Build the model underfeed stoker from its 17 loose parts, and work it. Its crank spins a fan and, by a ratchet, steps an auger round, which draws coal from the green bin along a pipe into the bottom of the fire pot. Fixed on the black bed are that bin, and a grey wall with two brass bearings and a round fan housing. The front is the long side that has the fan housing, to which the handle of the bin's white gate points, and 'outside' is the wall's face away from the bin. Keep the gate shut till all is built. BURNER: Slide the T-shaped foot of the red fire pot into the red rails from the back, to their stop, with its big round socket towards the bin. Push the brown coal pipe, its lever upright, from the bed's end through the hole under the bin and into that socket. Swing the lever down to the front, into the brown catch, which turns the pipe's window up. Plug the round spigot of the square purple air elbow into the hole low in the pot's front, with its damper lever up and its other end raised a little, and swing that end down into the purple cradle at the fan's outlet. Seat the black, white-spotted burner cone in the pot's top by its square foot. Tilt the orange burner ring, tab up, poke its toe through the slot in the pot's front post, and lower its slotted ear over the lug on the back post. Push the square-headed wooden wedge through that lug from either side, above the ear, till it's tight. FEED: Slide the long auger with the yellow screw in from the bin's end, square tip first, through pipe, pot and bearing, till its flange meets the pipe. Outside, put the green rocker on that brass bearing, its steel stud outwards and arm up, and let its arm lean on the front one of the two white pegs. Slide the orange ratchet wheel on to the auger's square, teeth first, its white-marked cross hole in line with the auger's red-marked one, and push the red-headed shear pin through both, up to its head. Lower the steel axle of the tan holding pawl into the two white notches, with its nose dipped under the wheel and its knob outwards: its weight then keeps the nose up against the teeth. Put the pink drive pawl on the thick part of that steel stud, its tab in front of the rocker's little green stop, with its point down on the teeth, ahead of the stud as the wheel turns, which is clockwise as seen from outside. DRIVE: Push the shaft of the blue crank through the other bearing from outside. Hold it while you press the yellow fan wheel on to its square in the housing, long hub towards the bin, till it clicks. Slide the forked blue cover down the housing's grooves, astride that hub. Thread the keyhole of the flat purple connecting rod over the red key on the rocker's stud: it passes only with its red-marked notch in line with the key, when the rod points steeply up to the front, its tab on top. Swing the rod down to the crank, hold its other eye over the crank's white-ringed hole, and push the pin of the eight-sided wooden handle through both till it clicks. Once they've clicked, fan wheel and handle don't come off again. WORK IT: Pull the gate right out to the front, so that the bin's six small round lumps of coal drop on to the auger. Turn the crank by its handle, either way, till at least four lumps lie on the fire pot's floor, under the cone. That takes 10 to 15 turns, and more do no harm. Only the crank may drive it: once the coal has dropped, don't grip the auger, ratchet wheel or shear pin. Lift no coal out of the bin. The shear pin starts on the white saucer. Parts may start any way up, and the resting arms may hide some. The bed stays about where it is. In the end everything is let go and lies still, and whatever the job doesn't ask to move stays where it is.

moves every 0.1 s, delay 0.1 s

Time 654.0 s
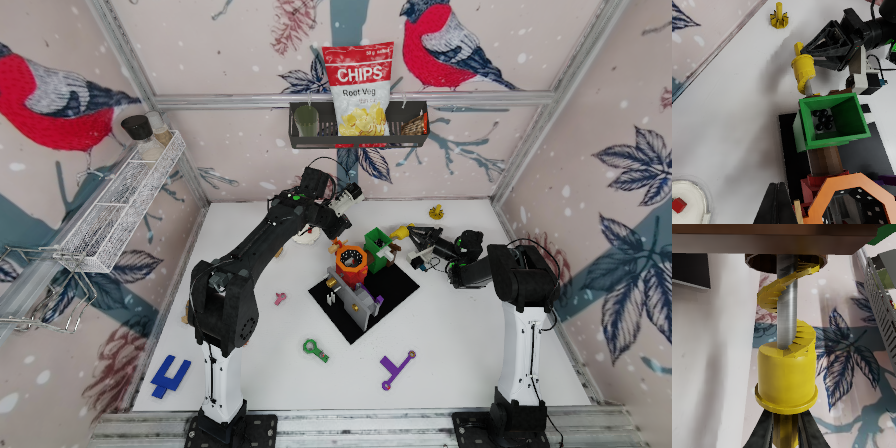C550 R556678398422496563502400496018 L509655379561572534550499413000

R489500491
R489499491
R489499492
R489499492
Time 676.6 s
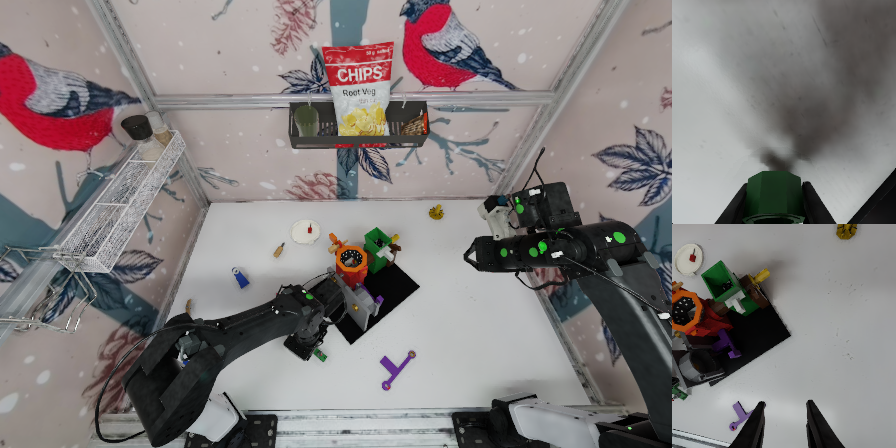C550 R573630337484585550599512511030 L481694311498600501555500583034

R483501508517489482500 L484462518503501494490
R485500510518490483500 L484455512504502492490
R490499512516493486500 L487454507504503492490
R490498512516495488500 L488452504504503492490
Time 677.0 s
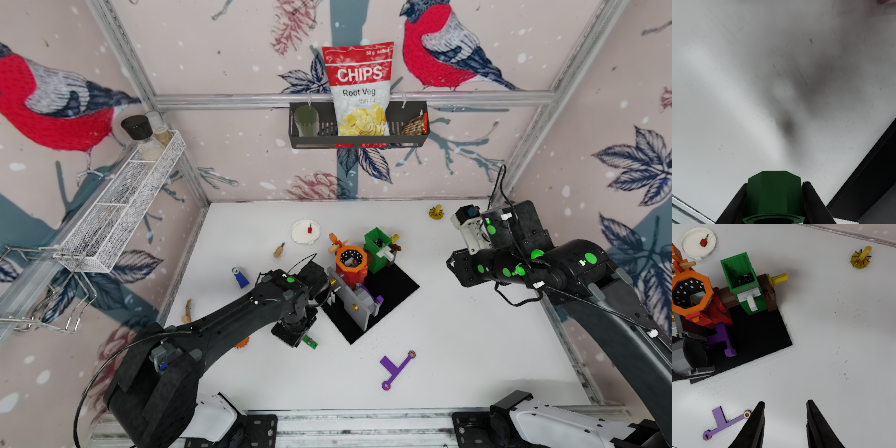C550 R564633336487581558596495528030 L476685316502600502554497584034

R488496511517495489500 L488453502504502493490
R486497509517494489500 L487450501504501492490
R492495509514497491500 L491461501504501494490
R492494510515498492500 L491460500504501494490
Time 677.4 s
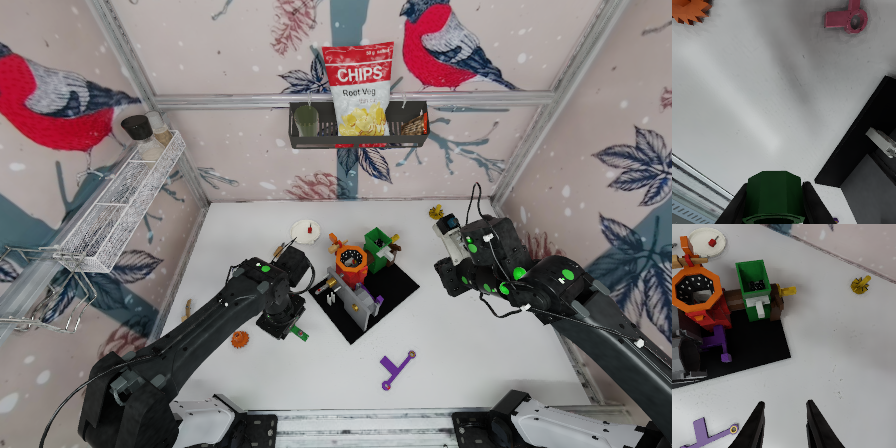C550 R557635337488574567591481537030 L471670316509600505552492585034

R489495510516498491500 L489459499504501494490
R484498508517496490500 L486451501506500493490
R490495509514499493500 L491460501507501493490
R489494510516500494500 L491460499506501494490
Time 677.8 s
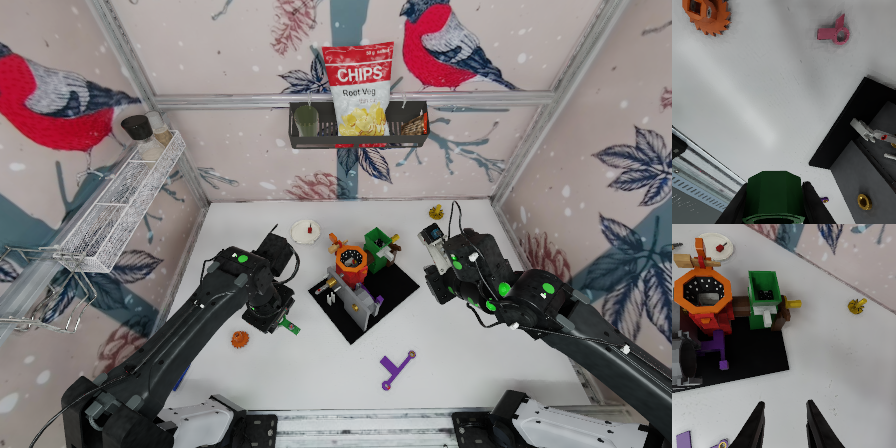C550 R551637337489567573586470541030 L467659316513599507551488585034

R486493510518500494500 L490459499506501494490
R480496507519498493500 L488451502508500493490
R475498508520499492500 L489447505511501492490
R472498510522501492500 L492447506513502492490
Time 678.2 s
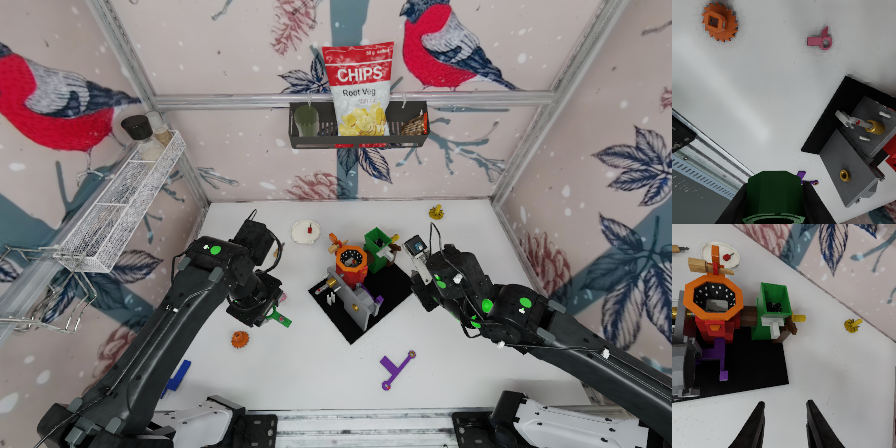C550 R545639337488559580582461541030 L463650317517598509549484586034

R473499511522502493500 L494452507514503492490
R471501512523505494505 L503456515514506493490
R468500511524507495505 L510460523514509493490
R471496509523508497500 L514465526513509493490
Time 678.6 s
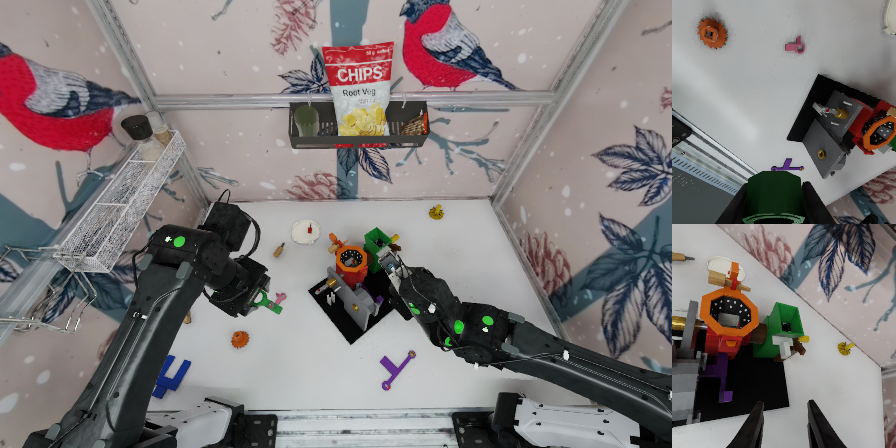C550 R534642337488545588577448537033 L461637319522596518549473583034

R473495508522510499500 L521475531511512494490
R477493508521512500500 L527480533509514494490
R475494507520513501500 L532480537509517494490
R479493506516511503500 L536483539509517494490
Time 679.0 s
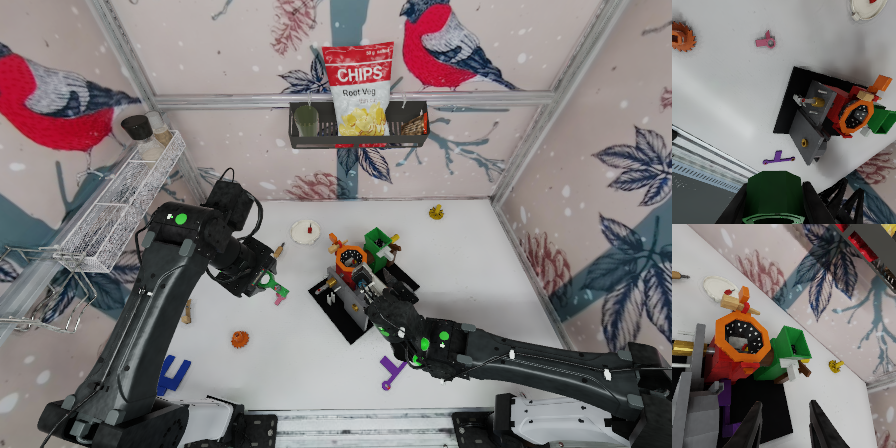C550 R523645337492529595575439525034 L466631327528594519556468577034

R485490505513509506500 L537486538509517494490
R490485505511507509500 L537488537509517494490
R494486504508505508500 L527488528509513495490
R498492503505505504500 L528489528510513494490
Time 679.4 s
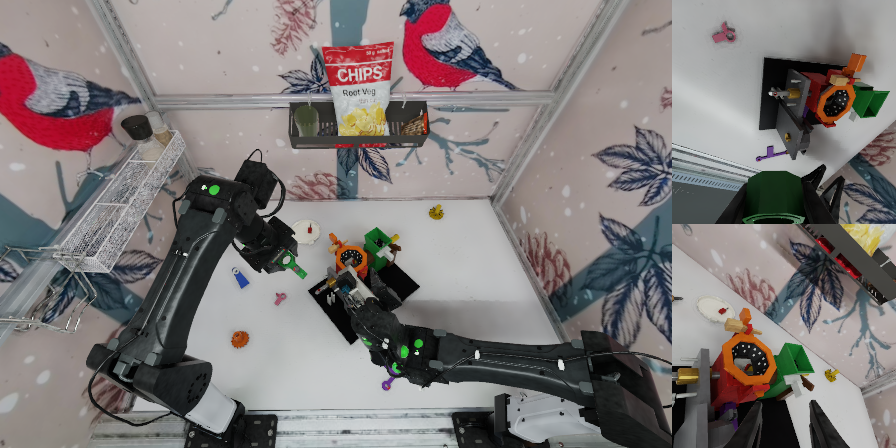C550 R516643338494517598579441515034 L477630338534593515566465566034

R501496503503504501500 L531489529511513493490
R502499503502504500500 L538488536512515492490
R502500503502504499500 L532490532511512493490
R502501502501504499500 L534493531511513493490
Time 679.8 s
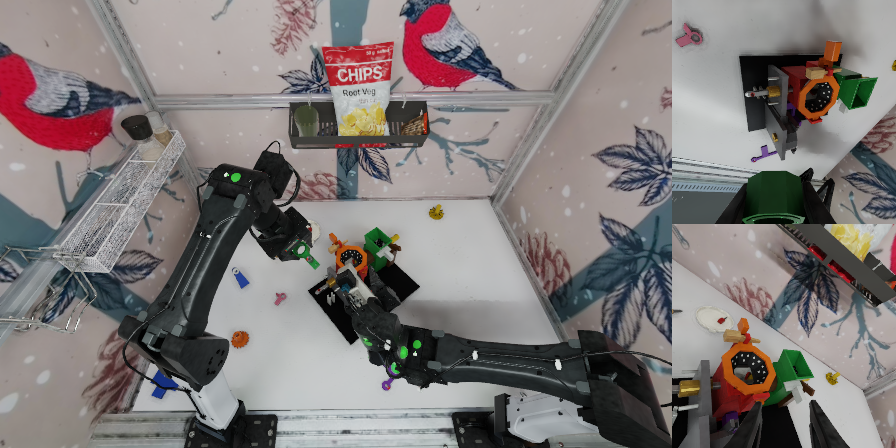C550 R516642338495515599581443513034 L484631344538592513572462558034

R502502502501504499500 L537495528512514493490
R502502502501503498500 L544495530513517491490
R501502502501503498500 L547504527512517491490
R501502502501503498500 L546509524512517491490
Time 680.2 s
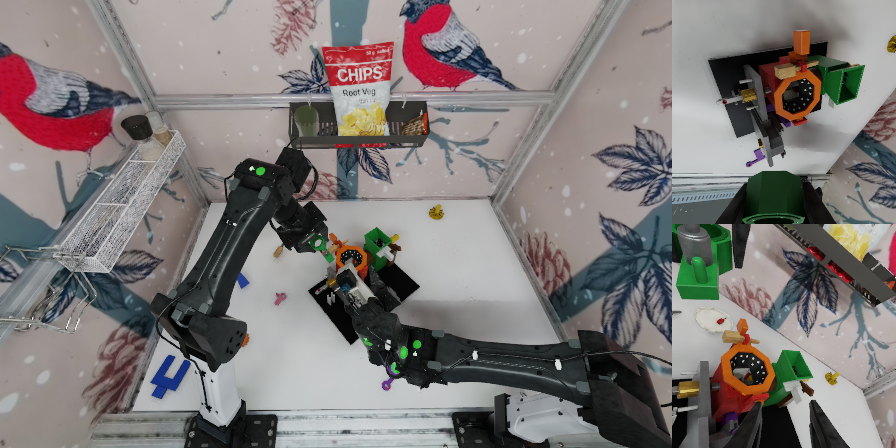C550 R516642338495515599581443513034 L495635350543590510578458546034

R501502502501503498500 L546512521512517491490
R501502502501503498500 L536507518511514492490
R501502502501503498500 L535507517511513491490
R501502502501503499500 L534507515512512491490
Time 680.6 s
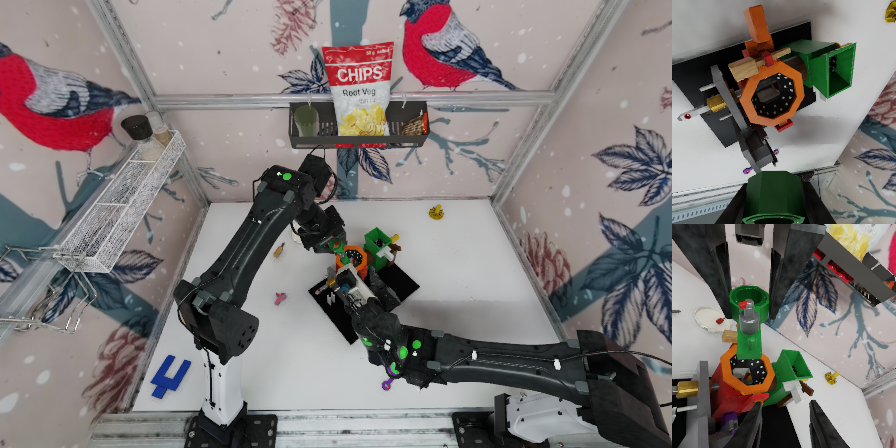C550 R516642338496515599581442512034 L504640352547588507582454535034

R501500502 L534506513512512491490
R501497501 L534502513512512490490
R501497501 L528495514512509490490
R500497501 L524496514511508491490
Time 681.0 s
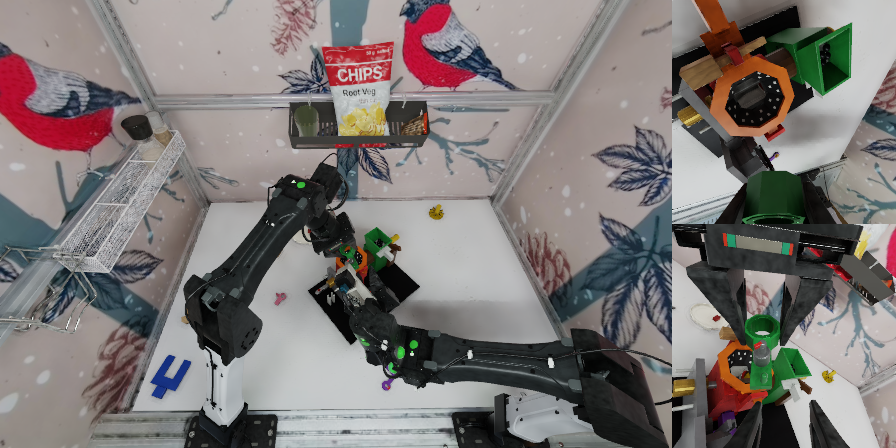C550 R516643338497515599580441511034 L510645352550586505583451526034

R500497500 L522498513509507492490
R500497500 L521498511509507493490
R500498501 L521498510508506493490
R500498501 L518497510508505494490
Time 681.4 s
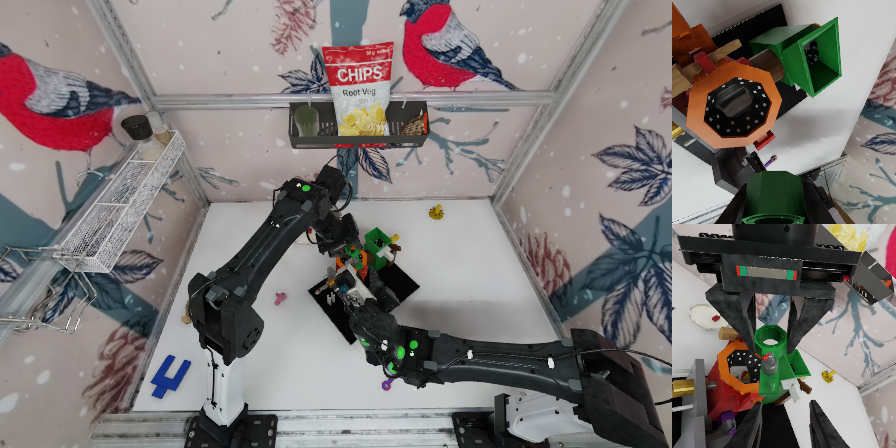C550 R516643338498515599580441511034 L513647352552585505583448521034

R500498501 L516494510507504494490
R500498501 L513493510507504494490
R500498501 L510491511507502494490
R500498501 L507488513508500495490
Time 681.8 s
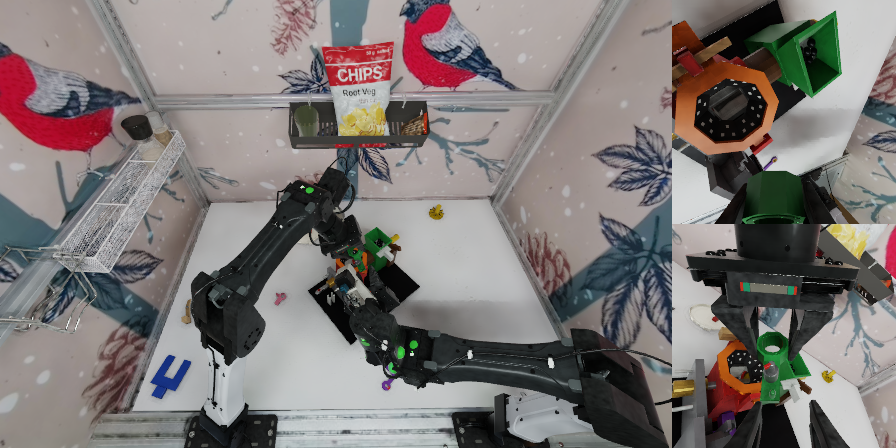C550 R516643338498514599580441511034 L515648353553585504583447519034

R500498500 L506488514508499495490
R500498500 L506488513508499495490
L506488512508499495490
L507488511507499496490
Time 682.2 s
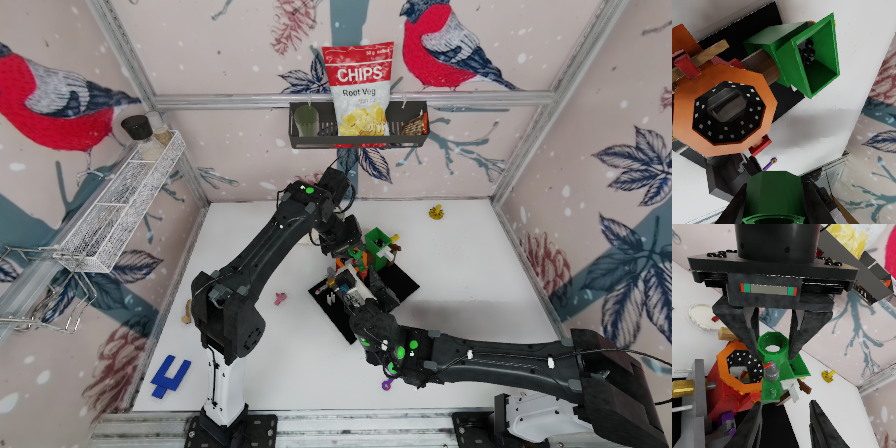C550 R516643338498514599580441510034 L515648353553585505583447518034

L507486511507499495490
L506485511508499495490
L506485512508499495490
L506485511508500495490
L506485511508500495490
L507485511508500495490
L507485511508500495490
L507485511508500495490
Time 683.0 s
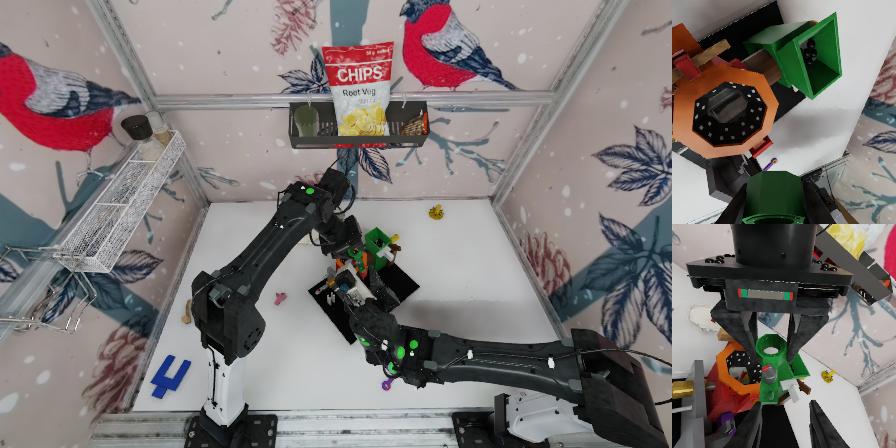C550 R516642338498514599581442510034 L515649353553585505583447518034

L507485511508500495490
L507485511508500495490
L506486510507500496490
L504487508506499496490
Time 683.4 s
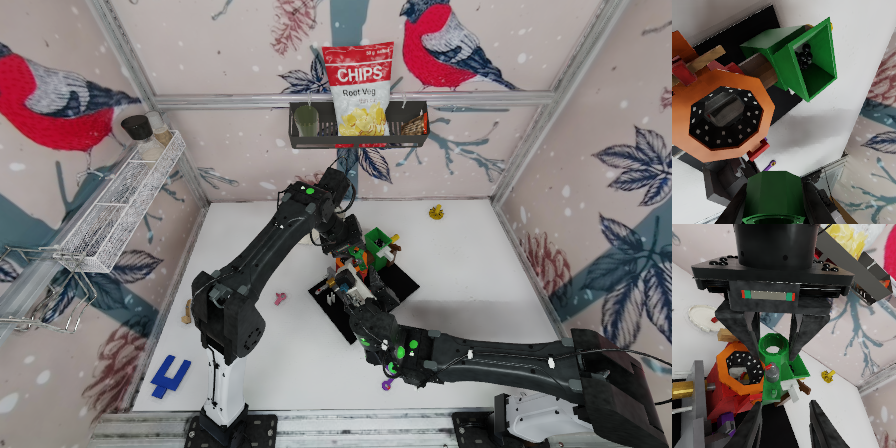C550 R516642338498514599581442510034 L515648354554584506582446517034

L503488505504499497490
L502489504504500498490
L502490502503500498490
L501490502503500498490
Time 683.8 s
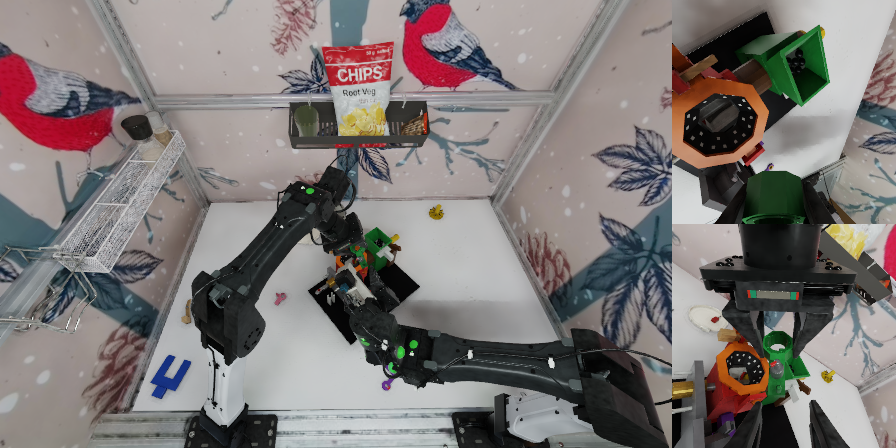C550 R516642338498514599581442510034 L516648355555583508581444516034

L501490502503500498490
L501490502503500498490
L501490502503500498490
L502490502503500498490
L502490502503500498490
L501491501503500498490
L501492501
L500492500
L500493500
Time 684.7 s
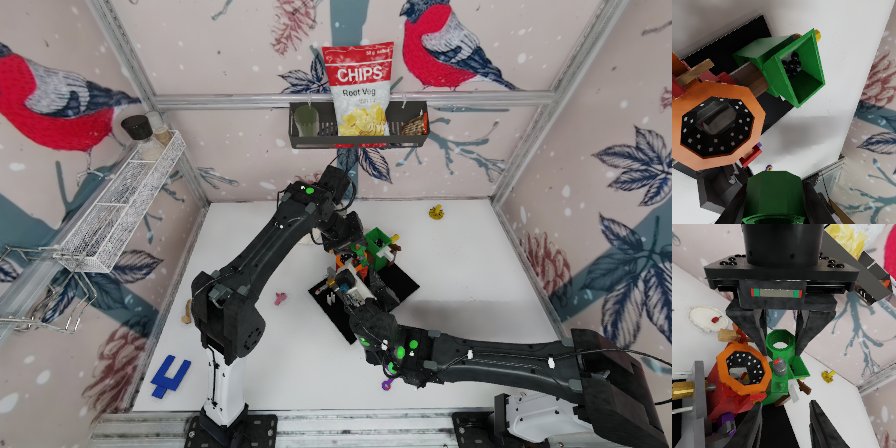C550 R516642338498514599581442510034 L517647356556583509581444516034

L500493500
L500493499
L500493499
L500493499
L500493499
L500493499
L500493499
L499495499
L500497500
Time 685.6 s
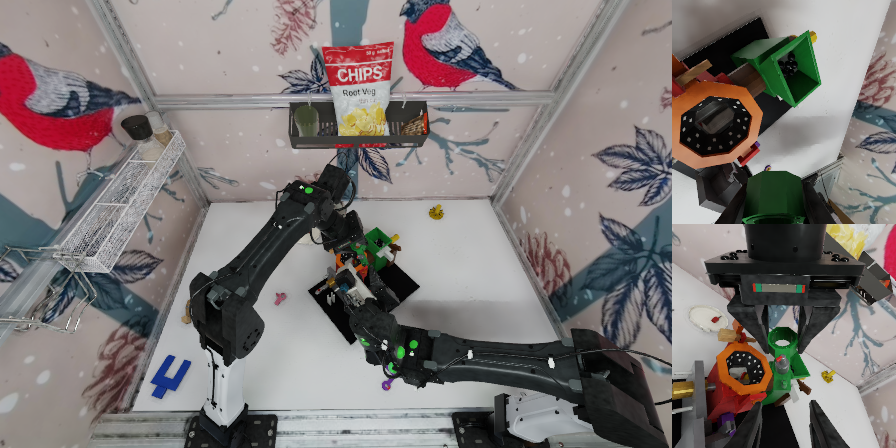C550 R516642338498514599581442510034 L516646356556582510581443515034

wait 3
R500500503
R500501505
R499502511
R498503516499500500500
R497503515
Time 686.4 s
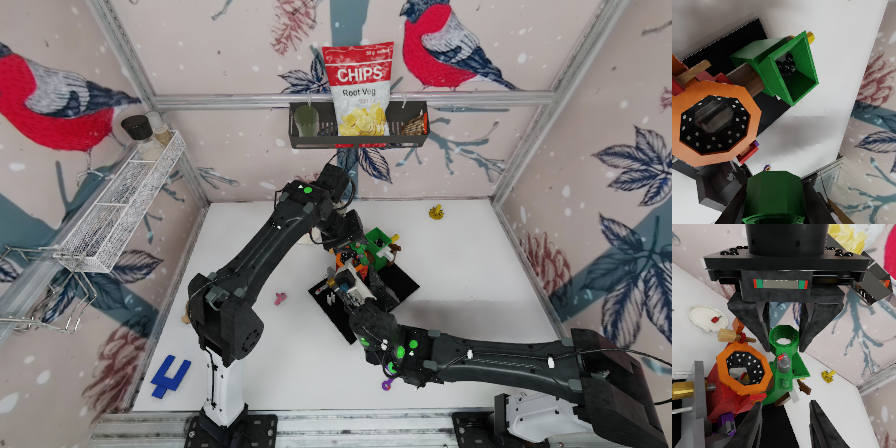C550 R516642339498514599581442510034 L516645356557582511580442515034

R497503515
R496504513
R496504514
R496504513499499501500
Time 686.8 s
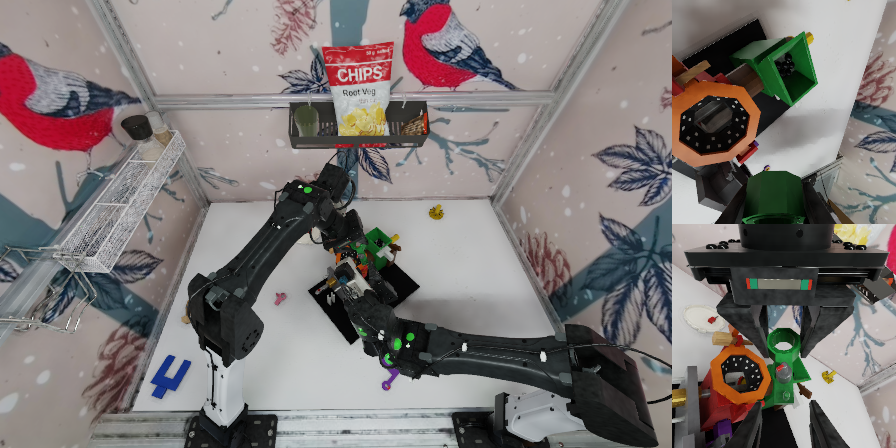C550 R516643342499515599581442510034 L516645356557582511580442514034

R496502512
R497502512
R498503511
R498504510
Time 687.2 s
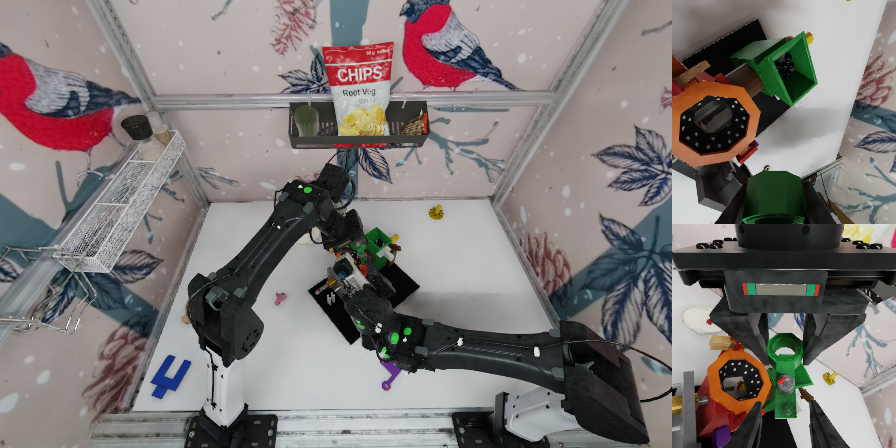C550 R516643345499516599581442510034 L516645356557582511580442514034

R497503509
R497501508
R497500506
R498500505
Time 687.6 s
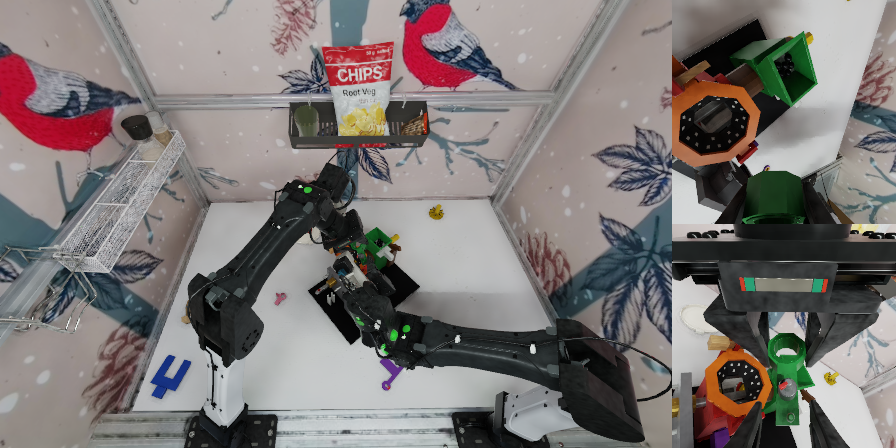C550 R516644346499516599581442510034 L516645356557582511580442514034

R498501505
R498501505
R498501505
R498501505
R498501505
R498501505
R499501504
R499500502
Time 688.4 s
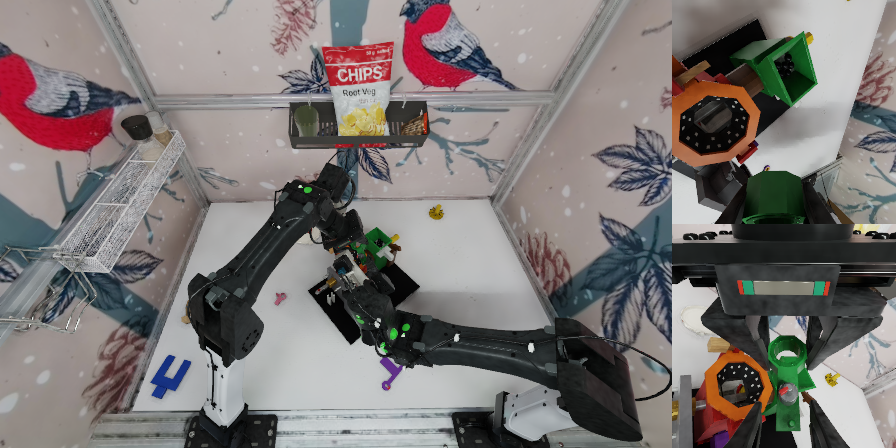C550 R516644347499516599581442510034 L516645356557582511580442514034

hold
hold
hold
R500501500500500500465
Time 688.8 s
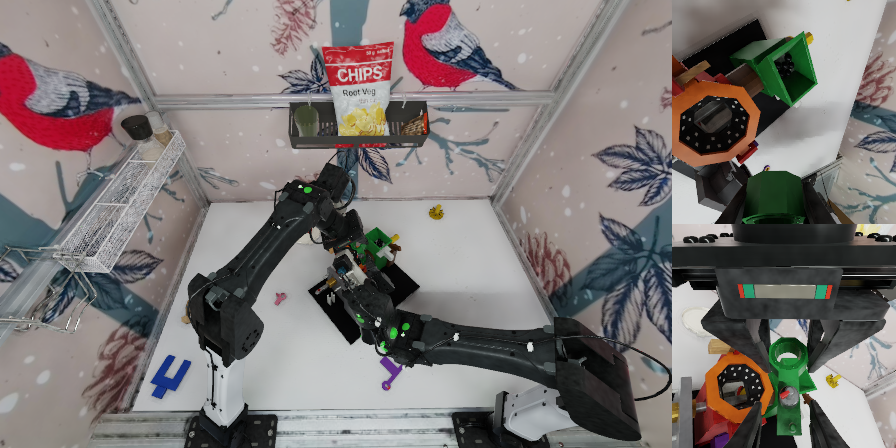C550 R515644348498516599581443511034 L516645356557582511580442514034

R500501500500500500465
R500501500500500500484
R499501500500500500485
R499501500500499500485
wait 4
L500501500499500500514
L500501500499500500512
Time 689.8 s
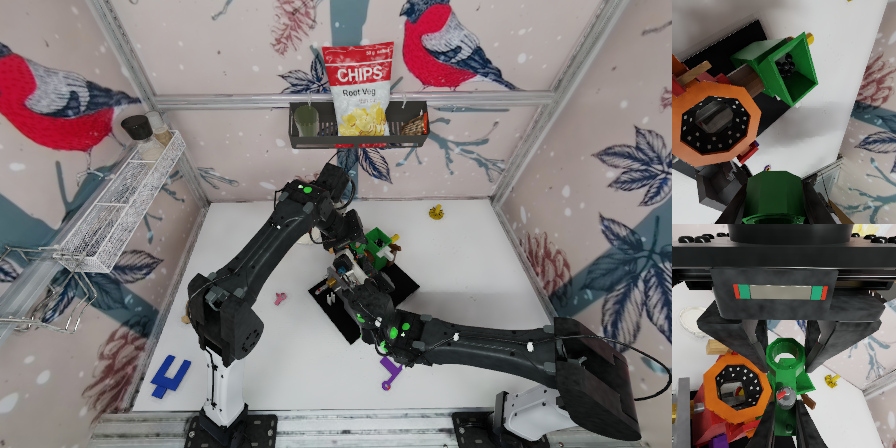C550 R516644348499516599581442510015 L516645356557582511581442514034

L500502499499500500511
R501502499 L499503499
R502502499 L499503499
R502502499 L498503500
